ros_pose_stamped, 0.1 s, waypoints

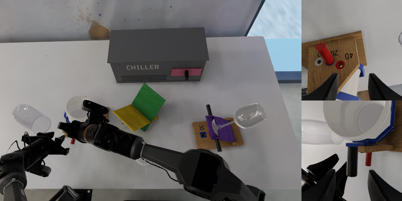R 224 260 186, 31 65 -70, -6 -72 -69, 39. L 222 369 109, 61 -7 -79, 28 95 13, 37. Camera 6 -18 852, 44 4 -90, 1 -100 -4
right_pose: {position: {x: 0.2244, y: 0.2603, z: 0.1861}, orientation: {x: -0.917, y: 0.086, z: -0.134, w: 0.366}}
right_gripper: {position: 0.0388}
left_pose: {position: {x: 0.2224, y: 0.3693, z: 0.1088}, orientation: {x: 0.156, y: 0.933, z: 0.015, w: 0.323}}
left_gripper: {position: 0.0370}

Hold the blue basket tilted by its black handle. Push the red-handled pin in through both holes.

right_pose: {position: {x: 0.2244, y: 0.2604, z: 0.1856}, orientation: {x: -0.917, y: 0.090, z: -0.133, w: 0.364}}
right_gripper: {position: 0.0377}
left_pose: {position: {x: 0.2140, y: 0.3466, z: 0.0883}, orientation: {x: 0.060, y: 0.939, z: -0.056, w: 0.333}}
left_gripper: {position: 0.0379}
